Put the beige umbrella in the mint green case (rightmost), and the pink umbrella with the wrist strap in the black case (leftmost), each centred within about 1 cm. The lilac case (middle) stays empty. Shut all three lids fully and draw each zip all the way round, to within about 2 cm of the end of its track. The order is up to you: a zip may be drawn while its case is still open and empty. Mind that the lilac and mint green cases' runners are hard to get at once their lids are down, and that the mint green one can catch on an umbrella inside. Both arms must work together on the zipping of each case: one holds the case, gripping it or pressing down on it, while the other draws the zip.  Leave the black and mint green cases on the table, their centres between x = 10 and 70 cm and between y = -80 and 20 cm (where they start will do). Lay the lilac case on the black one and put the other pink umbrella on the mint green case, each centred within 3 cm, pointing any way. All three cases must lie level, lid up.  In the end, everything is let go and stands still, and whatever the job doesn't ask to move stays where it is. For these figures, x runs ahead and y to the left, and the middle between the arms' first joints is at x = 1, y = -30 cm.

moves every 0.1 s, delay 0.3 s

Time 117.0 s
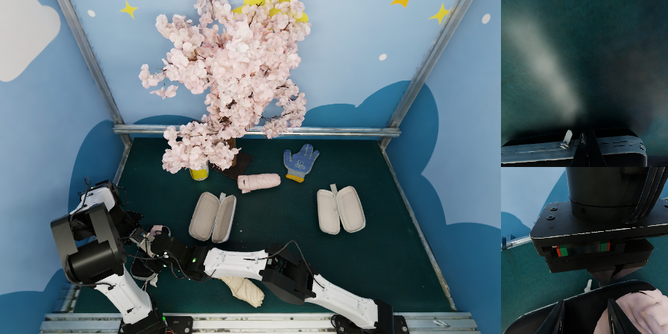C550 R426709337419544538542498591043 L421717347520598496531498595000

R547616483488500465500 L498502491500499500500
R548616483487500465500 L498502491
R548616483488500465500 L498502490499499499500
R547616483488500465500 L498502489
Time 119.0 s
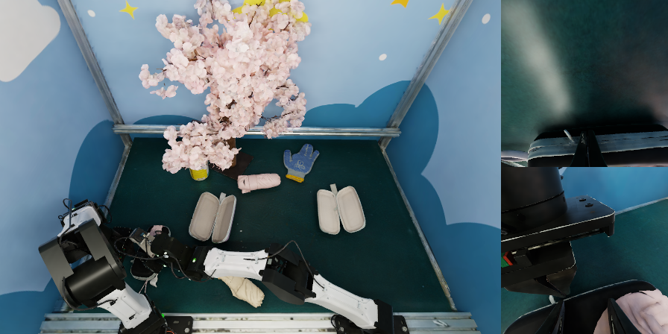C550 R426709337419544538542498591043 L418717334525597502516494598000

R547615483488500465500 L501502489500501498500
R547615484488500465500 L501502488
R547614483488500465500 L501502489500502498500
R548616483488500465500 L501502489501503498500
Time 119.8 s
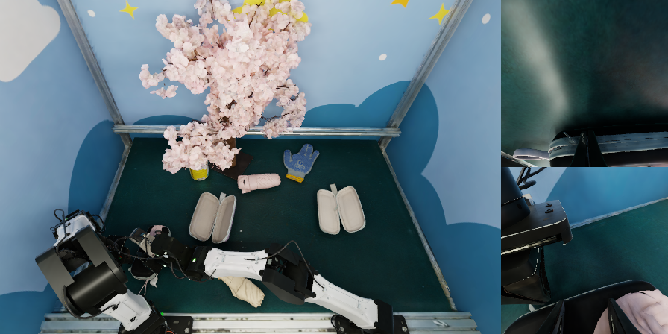C550 R426709337419544538542498591043 L417717328527596503513493599000

R547616483488500465500 L501501490501503498500
R548616483487500465500 L501501492501503498500
R548617483487500465500 L502501492501503498500
R547616483488500465500 L502501492502503499500
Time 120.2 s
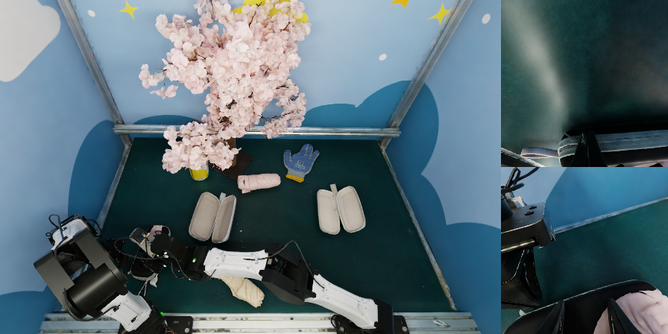C550 R426709337419544538542498591043 L417717325529595504512492599000

R547614483488500465500 L502501490502503499500
R547615483488500465500 L502502489501503499500
R547616483488500465500 L502502490501503499500
R548616483487500465500 L503502490501503498500
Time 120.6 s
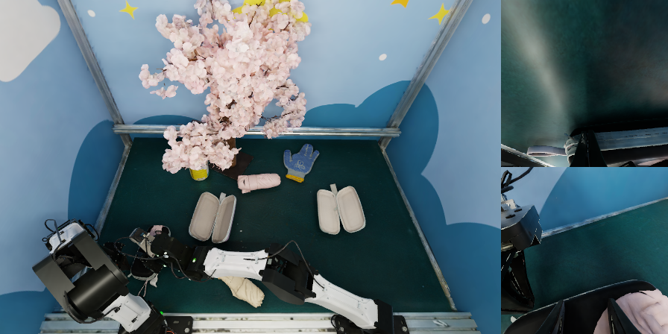C550 R426709337419544538542498591043 L418717323531595506512490599000

R548616483487500465500 L504502490501503499500
R547616483488500465500 L504502491501504499500
R547615483488500465500 L505502491500504499500
R547615483488500465500 L506502491500503498500
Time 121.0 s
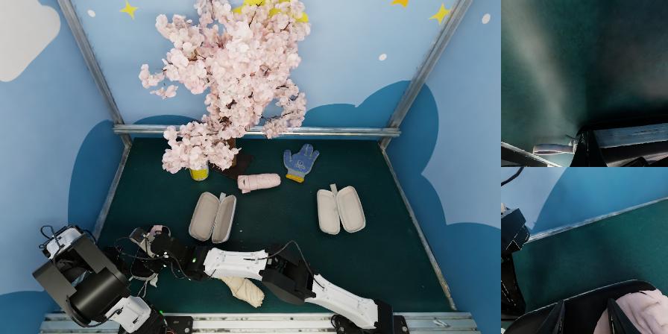C550 R426709337419544538542498591043 L418717321533594508511488599000

R548616483488500465500 L507503490500503498500
R548617483487500465500 L506502492500503498500
R547615483488500465500 L507502493500503498500
R547614483488500465500 L508502493500503498500
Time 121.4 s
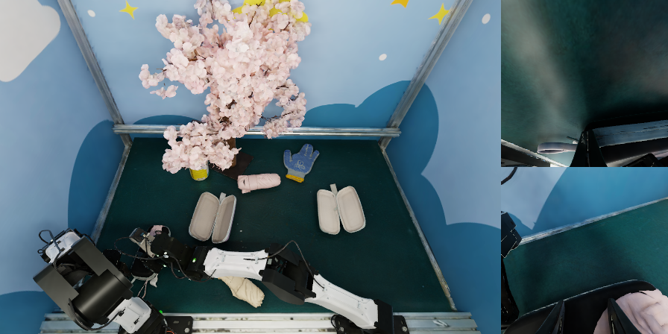C550 R426709337419544538542498591043 L419717319534593509511486598000

R547615483488500465500 L510502493500503498500
R548616483487500465500 L511501494500503497500
R548616483487500465500 L511501495501503497500
R547616483488500465500 L511501496501502496500
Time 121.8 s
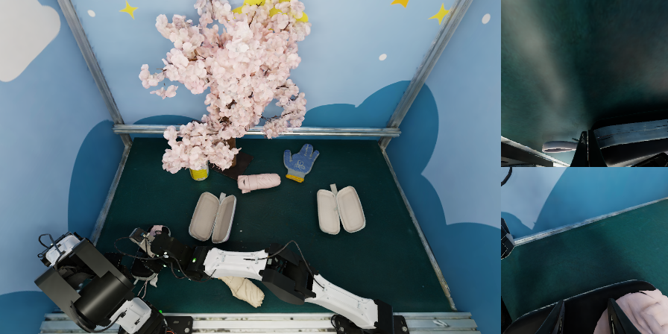C550 R426709337419544538542498591043 L421717316535593509512486598000

R547615483488500465500 L512501497501502496500
R547615483488500465500 L513501498502502495500
R548616483487500465500 L513501499502502495500
R548616483487500465500 L514501499502502495500
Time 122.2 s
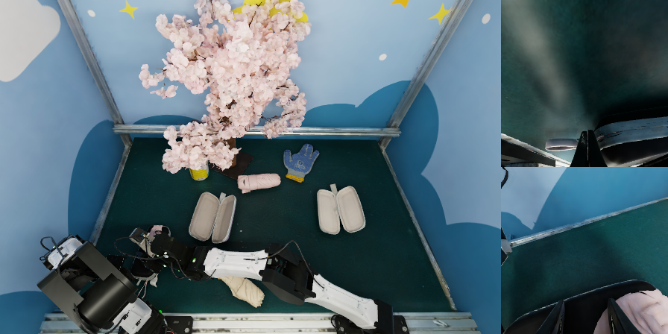C550 R426709337419544538542498591043 L423718315536593508512487598000

R547616483488500465500 L514500499502502496500
R547614483488500465500 L513500499502502496500
R547615483488500465500 L513500500501502496500
R548616483487500465500 L514500500501503495500
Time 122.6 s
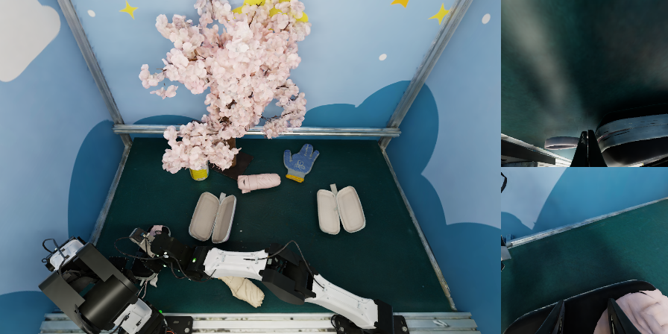C550 R426709337419544538542498591043 L426718314539592509511486598000

R548616483487500465500 L514500500501502496500
R547616483488500465500 L515500499501502496500
R547615483488500465500 L515500500501502496500
R547615483488500465500 L515500500501502495500
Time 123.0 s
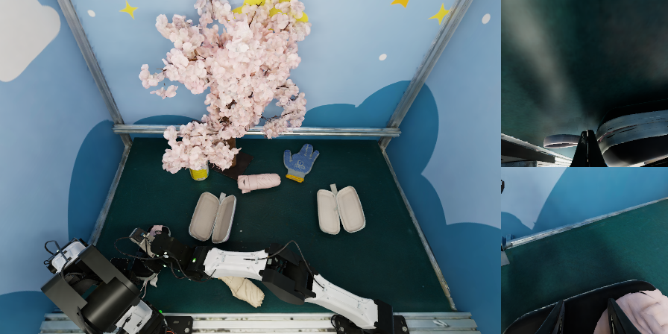C550 R426709337419544538542498591043 L427718313540591509511485598000

R548616483487500465500 L515500501501502495500
R548616483487500465500 L516500501501501495500
R547616483488500465500 L515500502501501496500
R547615483488500465500 L515500503501501496500
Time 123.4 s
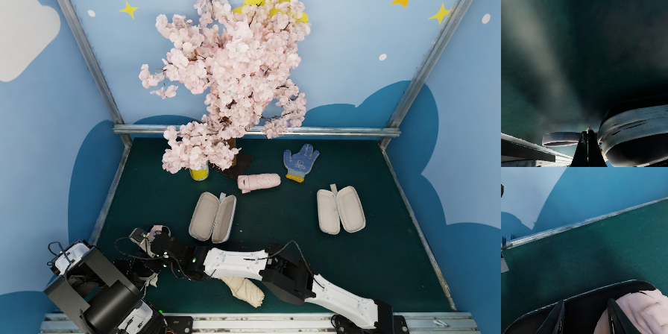C550 R426709337419544538542498591043 L430718313541590509512484598000

R547615483488500465500 L514500504501501496500
R548616483487500465500 L512500505501501496500
R548616483487500465500 L511500507502500497500
R547616483488500465500 L511500508502500497500
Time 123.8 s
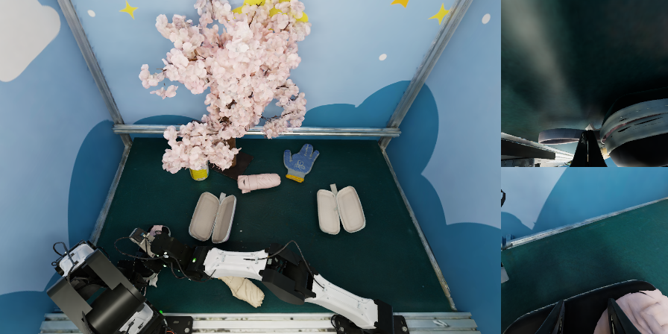C550 R426709337419544538542498591043 L433718312544590509512485598000

R547614483488500465500 L511500508503500497500
R547615483488500465500 L508500508503500497500
R548616483487500465500 L505500508503500498500
R548616483487500465500 L503500507503500499500
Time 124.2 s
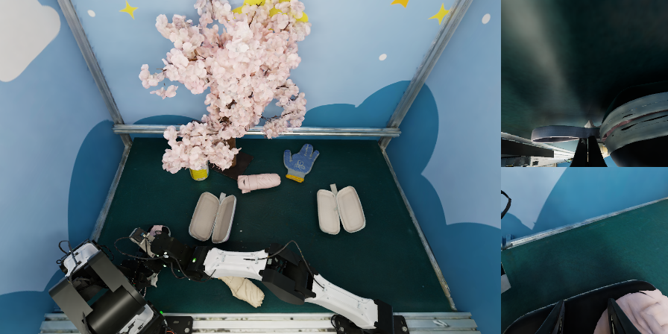C550 R426709337419544538542498591043 L436719312545589507512486598000

R548616483488500465500 L503500507503501499500
R547615483488500465500 L503500507503501499500
R547614483488500465500 L503500507503501499500
R547614483488500465500 L503500507504501499500
